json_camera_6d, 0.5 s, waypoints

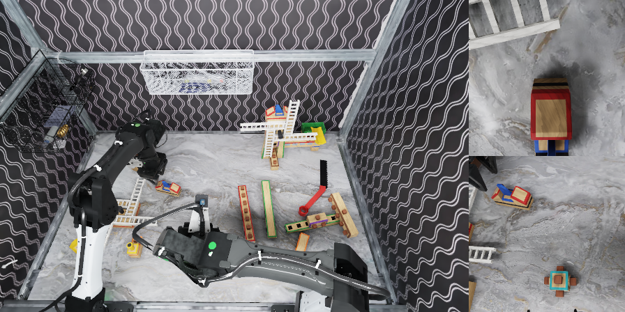R -106 194 732, -20 -18 96, 97 9 22, 28. L -287 80 990, 2 62 78, 27 -76 59, 45. Camera 914, -1 -62 -79
{"right": {"position": [-0.106, 0.194, 0.732], "rotation": [0.126, -0.980, -0.153, 0.972, 0.091, 0.219], "gripper": 0.028}, "left": {"position": [-0.287, 0.080, 0.990], "rotation": [-0.962, -0.201, 0.183, 0.271, -0.759, 0.592], "gripper": 0.045}}

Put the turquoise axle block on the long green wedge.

{"right": {"position": [-0.134, 0.327, 0.844], "rotation": [-0.026, -0.930, -0.367, 1.000, -0.024, -0.009], "gripper": 0.027}, "left": {"position": [-0.287, 0.080, 0.990], "rotation": [-0.962, -0.201, 0.183, 0.272, -0.759, 0.592], "gripper": 0.046}}
